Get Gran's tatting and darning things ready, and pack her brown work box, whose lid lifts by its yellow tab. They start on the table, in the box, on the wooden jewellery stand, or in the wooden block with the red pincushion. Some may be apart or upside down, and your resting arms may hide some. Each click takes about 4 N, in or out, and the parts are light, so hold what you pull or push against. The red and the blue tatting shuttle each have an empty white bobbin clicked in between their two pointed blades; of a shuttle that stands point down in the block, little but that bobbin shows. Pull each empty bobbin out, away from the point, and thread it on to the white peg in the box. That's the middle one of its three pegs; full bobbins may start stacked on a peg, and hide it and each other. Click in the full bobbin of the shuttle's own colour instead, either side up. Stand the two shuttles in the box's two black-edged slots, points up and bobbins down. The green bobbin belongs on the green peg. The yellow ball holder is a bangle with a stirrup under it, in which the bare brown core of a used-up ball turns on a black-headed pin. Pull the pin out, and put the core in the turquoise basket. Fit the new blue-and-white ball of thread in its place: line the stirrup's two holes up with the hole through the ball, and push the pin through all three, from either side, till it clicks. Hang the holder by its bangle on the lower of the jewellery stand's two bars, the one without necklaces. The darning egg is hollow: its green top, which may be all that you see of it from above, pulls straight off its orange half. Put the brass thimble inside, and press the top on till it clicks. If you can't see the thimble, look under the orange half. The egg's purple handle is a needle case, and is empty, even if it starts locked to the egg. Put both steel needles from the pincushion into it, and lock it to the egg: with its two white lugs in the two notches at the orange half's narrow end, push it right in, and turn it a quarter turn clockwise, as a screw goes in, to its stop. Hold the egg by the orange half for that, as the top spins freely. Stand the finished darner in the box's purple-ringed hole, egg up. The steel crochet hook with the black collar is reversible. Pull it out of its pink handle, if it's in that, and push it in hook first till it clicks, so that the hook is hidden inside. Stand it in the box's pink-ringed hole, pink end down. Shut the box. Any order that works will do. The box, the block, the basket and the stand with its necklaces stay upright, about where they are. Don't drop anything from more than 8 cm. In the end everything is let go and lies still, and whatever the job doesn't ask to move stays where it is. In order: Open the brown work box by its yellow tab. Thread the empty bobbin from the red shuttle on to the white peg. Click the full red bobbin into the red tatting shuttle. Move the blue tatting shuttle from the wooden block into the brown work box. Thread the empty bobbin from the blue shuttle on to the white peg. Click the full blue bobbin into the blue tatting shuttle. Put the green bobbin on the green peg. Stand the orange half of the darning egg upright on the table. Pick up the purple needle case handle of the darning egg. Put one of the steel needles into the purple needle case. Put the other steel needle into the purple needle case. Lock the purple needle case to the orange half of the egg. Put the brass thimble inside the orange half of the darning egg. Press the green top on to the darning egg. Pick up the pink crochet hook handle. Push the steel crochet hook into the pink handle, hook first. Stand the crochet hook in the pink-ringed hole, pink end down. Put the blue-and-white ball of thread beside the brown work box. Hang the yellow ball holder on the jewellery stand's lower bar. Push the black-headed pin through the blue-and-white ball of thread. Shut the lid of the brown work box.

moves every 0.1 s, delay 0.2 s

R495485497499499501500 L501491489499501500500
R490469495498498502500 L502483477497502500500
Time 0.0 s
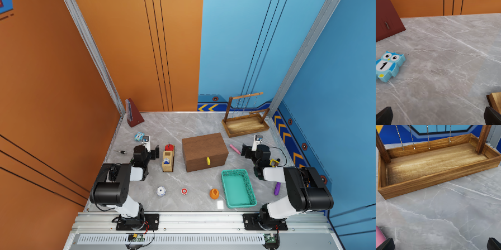C549 R598703380513543589599501485094 L441702382504540592600502494094

R484453493497497503500 L506474469496505501500
R480444494498496504500 L511473466495507501500
R472452485492495505500 L519482467488510502464
R465464476485494506500 L526489467481513502464
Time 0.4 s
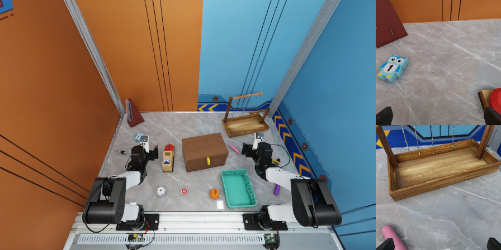C549 R596693379510543590599502487094 L442694377506538592600502493094

R452473466479492507487 L537488475477518503473
R446477459477492507487 L542484483476520504491
R441489451474492505460 L543490488476520504500
R440499446473493503460 L540498489476519504500
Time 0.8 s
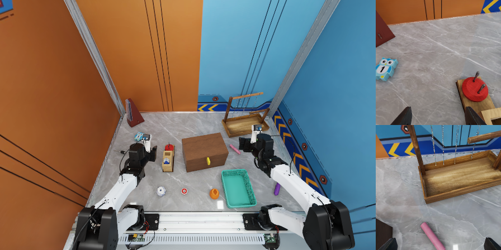C549 R582676374498550587600508498085 L450684371517547587598502480053

R442508445473494500475 L531505489478516504500
R443513447475496497495 L526504490482513503500
R447516451478498494500 L516502491488509502500
R449515454481499492500 L509501493493506501500
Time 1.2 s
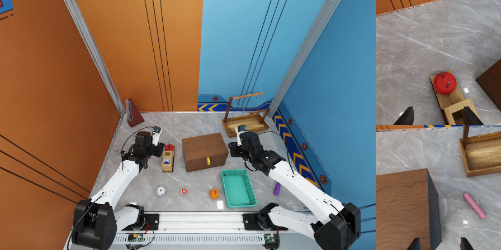C549 R557672359483568572598513512041 L462680371529563572593499463051

R457510461486500491500 L504501494496503501500
R463506467490501491500 L503499497
R474505477494503492500 L503497500
R481505485497503493500 L502495501
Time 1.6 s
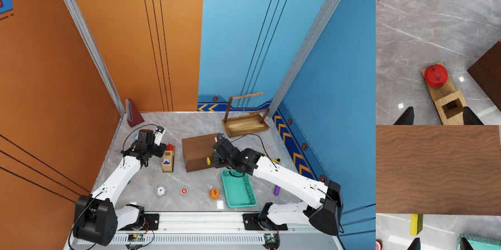C549 R537677345482582555598508520041 L465681369531570565591497459051

R494509499499505495500 L502495502
R500512509501505497500 L502494502
R503507511502504498500 L502494502
R502503509503503499500 L503494502
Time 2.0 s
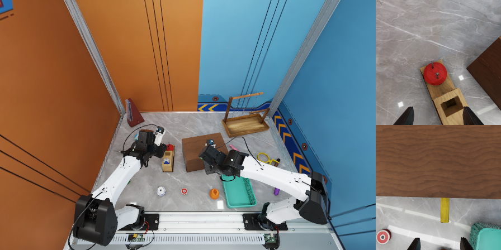C549 R529681339486586549598503521041 L465681368531570564591497459051

R503501506503503499500 L503494502
R503500505502502499500 L503494502
R504501505502502499500 L502494502
R504501504502502499500 L502494502
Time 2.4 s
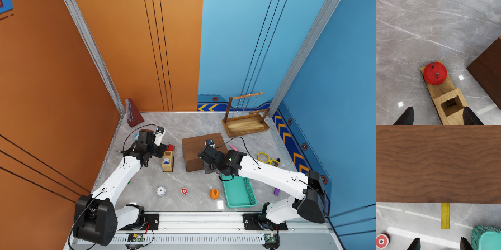C549 R529682340487586550598504520041 L465681368531570564591497459051

R503500504502502499500 L502494502
R503500503502502498500 L502495502
R503499504 L502495502
R503499504502502499500 L502496502
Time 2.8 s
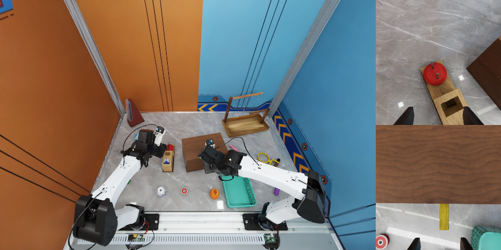C549 R529682340487586550598504519041 L465681368531570564591497458051

R503499504502502499500 L502496502
R503499503 L502496502
R503499504 L502496502
R503499504 L502496502
R503499503 L502496502
R503499503 L502497501
R503499503 L502497501
R503499504 L502497501
R503499504 L502498501
R503499503 L502497501
R503499503 L502498500
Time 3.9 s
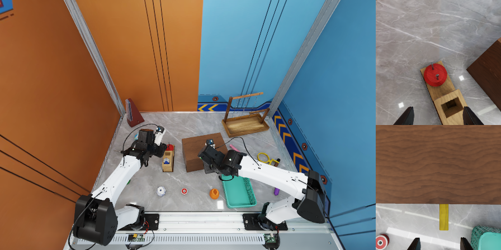C549 R529682341487586550598503519041 L465680369531570564591498458051

R502499503 L501498500
R502499503 L501498500
R502499503
R502499503 L501498500
R502507508 L501498501
R500516513
R500524517
R498527518
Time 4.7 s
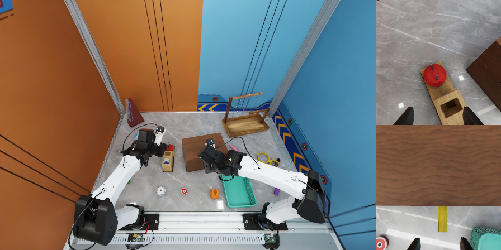C549 R529683342488585551598503518041 L465680369532570564591498458051

R496517513
R494507508
R494501504501498501495
R496500502501499500495
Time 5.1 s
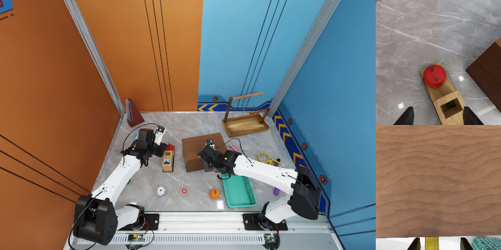C549 R530690346491585551599502515041 L466680369532570564590498457051

R497501500500499500493
R498501500500499500493
R499501501500499500493
R499501501500499500493
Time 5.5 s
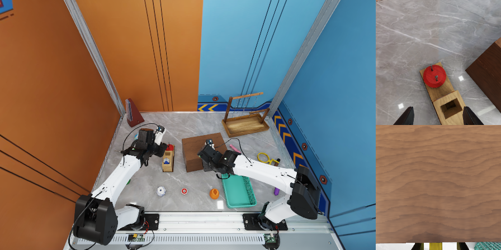C549 R530690347490585552599502516033 L466680369532570564590498457051

R499501500500499499493
R499501499500499499493
R499501500500499499493
R500501500500499499493
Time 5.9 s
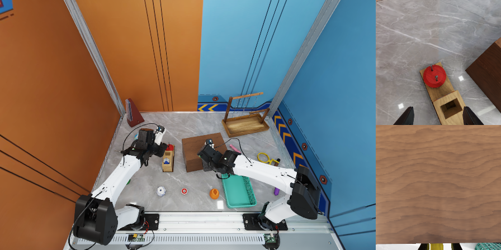C549 R529690347489585552599503516022 L466680369532570564590498457051

R500501500500499499493
R500501500500499499494
R500501500500499499495
R501501500500499499495
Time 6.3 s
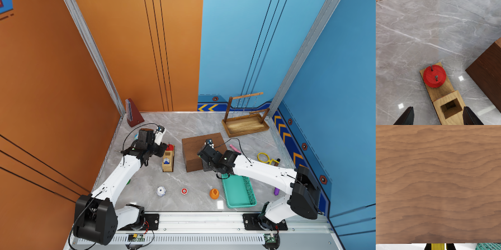C549 R529690347489585552599503516012 L466680369532570564590498457051

R501501500499500499495
R501501500499500499495
R501501500499500499506
hold
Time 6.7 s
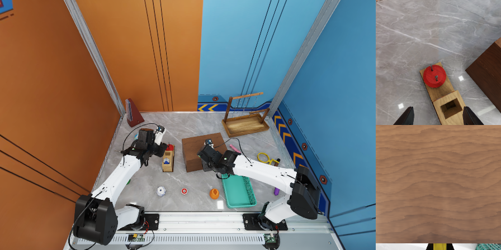C549 R529690347489585552598503517011 L466680369532570564590498457051

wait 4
R500498499500500500500
R499496499501499500500
R498488502504500500500
R498479505507500501500
R499470510510500502500
R500462516513501503500
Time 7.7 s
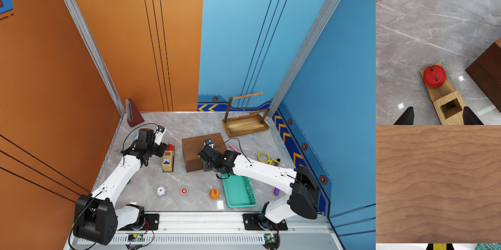C549 R529690347489585552598502517011 L466680369532570564590498457051

R499453521515501503500
R497445524517501504500
R496440530519501504500
R495439534520501505500
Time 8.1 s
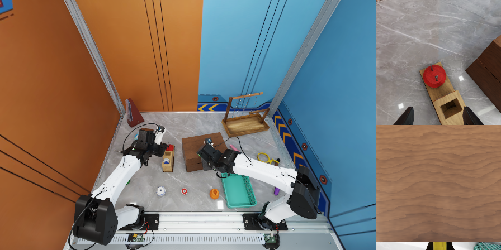C549 R529688348489584553598502518011 L466680369532570564590498457051

R494439538521501505500
R493440541521501504500
R493443544520502504500
R493446546520502504500
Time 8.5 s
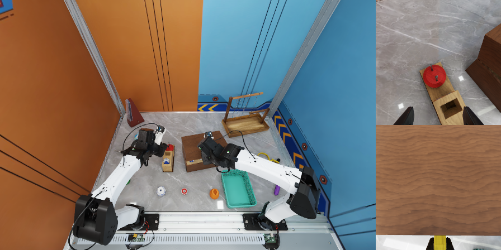C549 R528679353487581557598503518011 L466680369532570564590498457051

R492447551520502504500
R490445557522502505500
R489448561522502505500
R489455561521502505500
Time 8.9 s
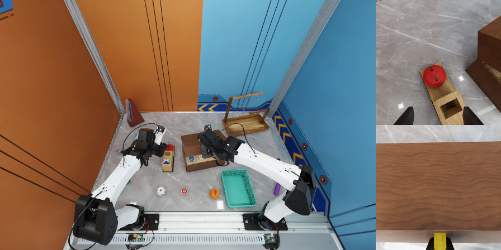C549 R526672358487580559598502519011 L466680369532570564590498457051

R489462560519502504500
R490467559517502504500
R490473558515502503500
R490478557514502503500
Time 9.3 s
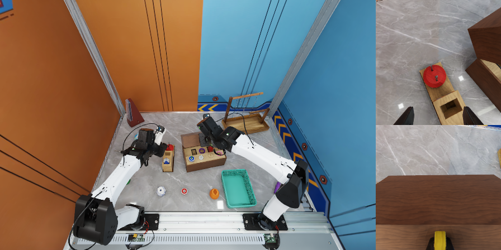C549 R524663370485575565598502519011 L466680369532570564590498457051

R490483556513502503500
R491488554512502503500
R491492553510502503500
R492496551509502502500
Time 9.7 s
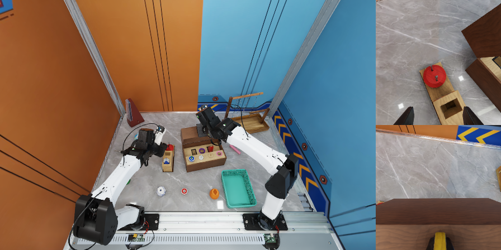C549 R521660382485571569598502519011 L466680369532570564590498457051

R492500549507501502500
R493503546506501502500
R493505542505501502500
R494507539504501502500
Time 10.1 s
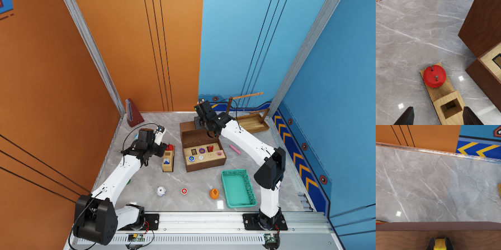C549 R519660395485568572598502518011 L466680369532570564590498457051

R495509536503501501500
R496510533
R497508527
R498505521
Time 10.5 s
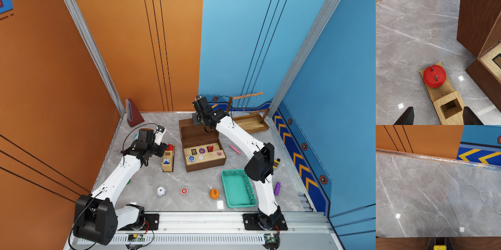C549 R517664406485567572598502518011 L466680369532570564590498457051

R499501515
R500499511
R501497508502500502514
R501496507502500502509
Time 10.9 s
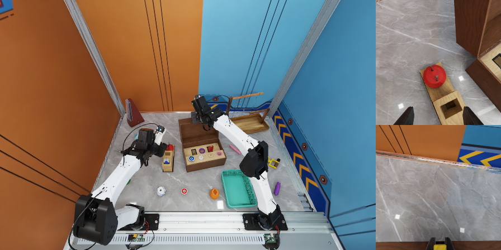C549 R516667410486568572598502518011 L466680369532570564590498457051

R500496507
R496495504
R497495504
R497494504
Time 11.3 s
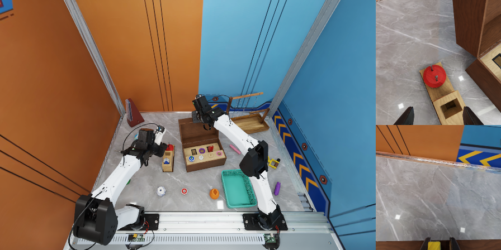C549 R517668411486568572598503517020 L466680369532570564590498457051

R497494503
R497494503502500501516
R497494503502500501516
R497494503502500501509
R497494503
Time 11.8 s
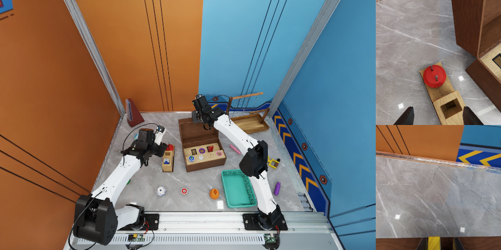C549 R517668412486568572598502517031 L466680369532570564590498457051

R497494502
R497494502503499502500
R497494502503499502500
R497494503503499502500
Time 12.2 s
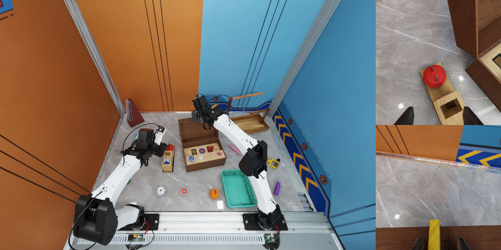C549 R517668412486568572599502517035 L466680369532570564590498457051

R496485493503499502500
R495478484503498502500
R500471474502499502500
R506462466
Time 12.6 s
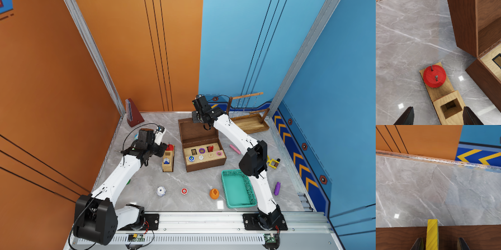C549 R517669412487569572599502517035 L466680369532570564590498457051

R520462461499501501500
R533465461497503501500
R548472457493505501500
R557481453490506500500
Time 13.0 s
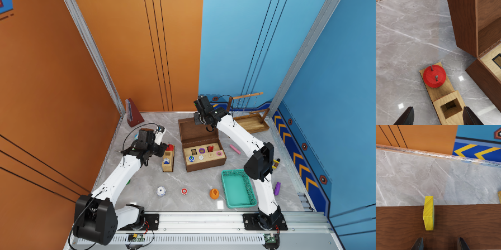C549 R521664404488571570599500517035 L466680369532570564590498457051

R565491449487507501500
R565498445486507502500
R560507444485506502500
R554512446486505503500
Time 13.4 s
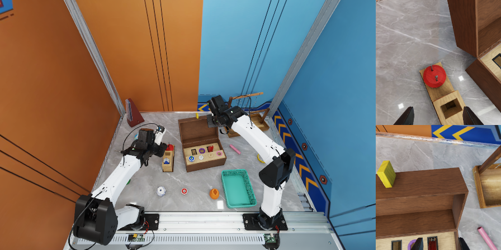C549 R540660391496578562600498509035 L466680369532570564590498457051

R544515454488504504500
R537517460489503505500
R528514467492502505500
R524513470493501505500
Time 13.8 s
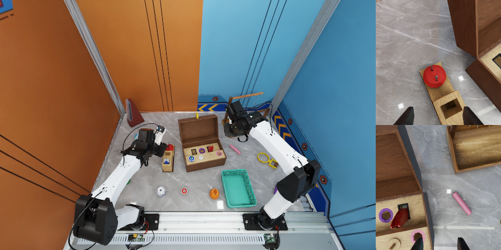C549 R560665376502587549600497500035 L466680369532570564590498457051

R512506478497499504500
R502499486499497504500
R495495493501497503500
R494494495502497503500
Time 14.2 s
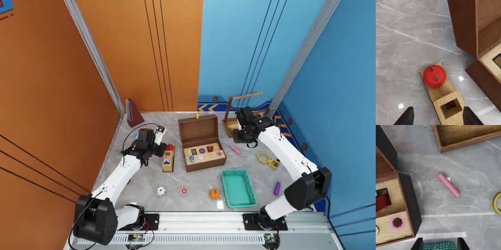C549 R570670369504591541600499494035 L466680369532570564590498457051

R494494495502497503500
R494494495502497503500
R494494495502497503500
R494494495502497503500
R494494495502497503500
R495495496502497503500
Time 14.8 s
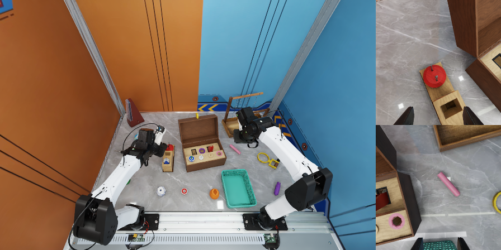C549 R570670368503591541600499494035 L466680369532570564590498457051

R496496498501498502500
R496499500
R497500501
R498500501
